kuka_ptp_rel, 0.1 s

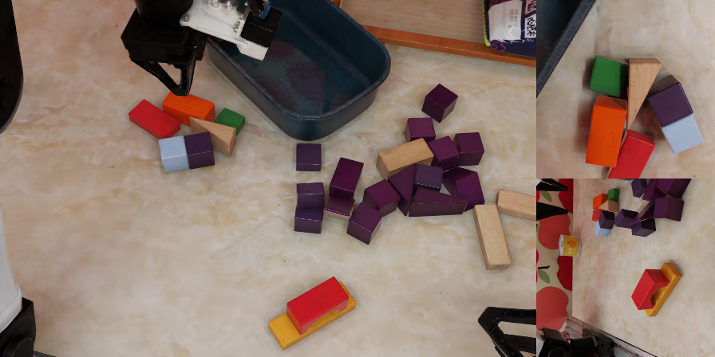R joints 65 12 23 -38 9 80, 109 -128 164, 51 73 -46, -4 -51 -86, 44. L joints -9 110 95 -74 8 82, 358 219 117, -1 -14 -99, -100 2 0, 47. Camera -128 10 699, 53 13 -84, 24 -97 0

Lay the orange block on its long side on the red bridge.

R: GRIP(44.2)
L: PTP_REL {A1 0.88, A2 1.19, A3 1.49, A4 -0.63, A5 0.22, A6 1.95}
L: GRIP(47.9)
